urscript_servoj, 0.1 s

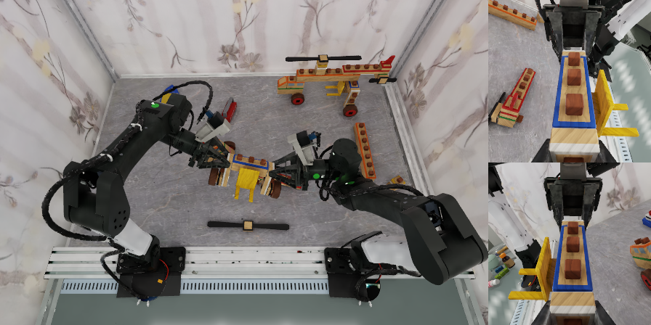R joints 25 75 22 47 -65 19, 208 -51 199, 3 100 -5, 90 -5 -43, 31. L joints -19 94 74 -71 67 61, 227 75 220, -26 -88 -41, -90 6 44, 31. Camera -127 9 879, 47 2 -88, 1 -100 -2
servoj([0.4419, 1.3068, 0.3813, 0.8152, -1.1316, 0.3393]) # right
rq_move(174) # right
servoj([-0.3258, 1.6346, 1.2944, -1.2448, 1.1680, 1.0687]) # left
rq_move(174) # left

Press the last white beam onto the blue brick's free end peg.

servoj([0.4428, 1.3069, 0.3813, 0.8152, -1.1308, 0.3394]) # right
rq_move(255) # right
servoj([-0.3265, 1.6345, 1.2951, -1.2499, 1.1707, 1.0763]) # left
rq_move(125) # left
